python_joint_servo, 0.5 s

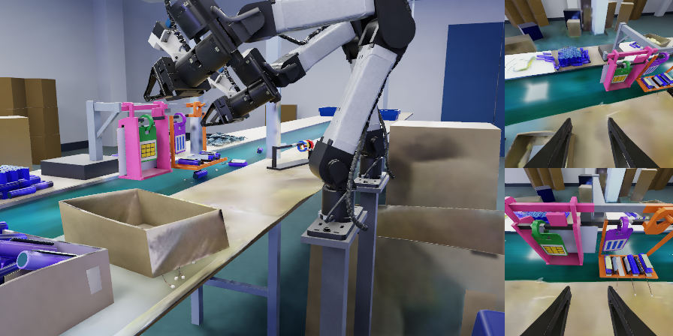R joints 49 97 65 -7 42 28, 379 40 179, 88 -1 -47, 0 -100 1, 49. L joints 32 68 56 -25 38 25, 340 313 248, 86 -19 -47, -21 -98 0, 51. Camera -165 1025 258, 39 -90 -18, -92 -39 0
right.servo_j([0.850, 1.688, 1.134, -0.129, 0.732, 0.487])
right.gripper.move(0.049)
left.servo_j([0.559, 1.180, 0.975, -0.440, 0.660, 0.435])
left.gripper.move(0.051)

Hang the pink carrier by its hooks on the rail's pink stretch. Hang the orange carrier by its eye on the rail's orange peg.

right.servo_j([0.856, 1.672, 1.130, -0.130, 0.757, 0.506])
right.gripper.move(0.050)
left.gripper.move(0.052)
